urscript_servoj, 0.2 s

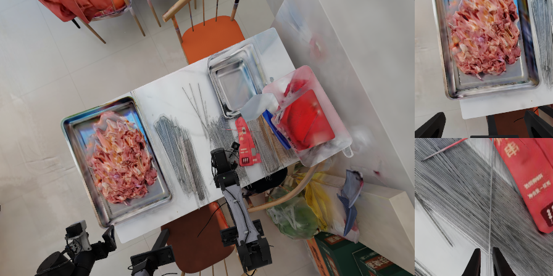R joints 2 104 72 -42 13 44, 385 -249 71, 25 -20 -95, -69 -73 -3, 15. L joints 12 77 99 -85 7 11, 275 271 314, 44 -1 -90, -1 -100 1, 92. Camera 454 -176 1031, 5 -2 -100, -27 -96 0
servoj([0.0360, 1.8217, 1.2500, -0.7346, 0.2235, 0.7620]) # right
rq_move(213) # right
servoj([0.2108, 1.3480, 1.7202, -1.4805, 0.1173, 0.1910]) # left
rq_move(0) # left

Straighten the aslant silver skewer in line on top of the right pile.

servoj([0.0413, 1.8369, 1.2455, -0.7352, 0.2501, 0.7698]) # right
rq_move(214) # right
